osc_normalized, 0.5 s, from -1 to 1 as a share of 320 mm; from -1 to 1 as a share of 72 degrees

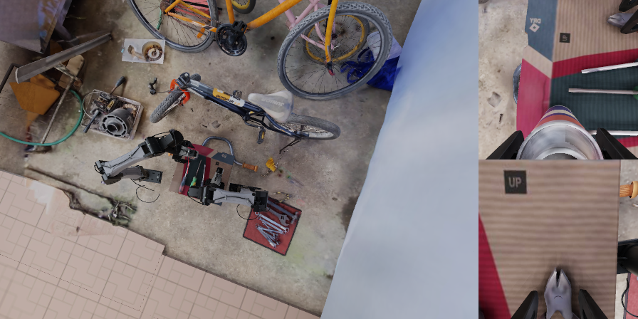R 37 -158 293, 29 -5 -95, -15 -99 0, 41. L 169 5 354, -6 -56 -83, -100 7 2, 72. Camera 99 -269 1445, 8 1 -100, 17 -99 1

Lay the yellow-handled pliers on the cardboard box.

[0.010, -0.004, 0.133, 0.120, -0.031, -0.003, 0.10, 0.023, 0.180, 0.029, 0.029, -0.033, 0.022, -0.58]
